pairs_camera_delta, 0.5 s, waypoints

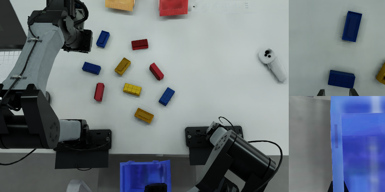R 10 337 774, -36 8 93, 0 -100 8, 7. L -208 -173 752, 3 -3 100, 99 12 -3, 31. Camera 1105, 0 -29 -96

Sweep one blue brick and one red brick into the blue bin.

R: position x=-4 y=-16 z=+16 rotation rx=+3.2 ry=-0.8 rz=+0.4 grip=-7 | L: position x=+13 y=+7 z=+38 rotation rx=-2.6 ry=+0.4 rz=+1.0 grip=-8
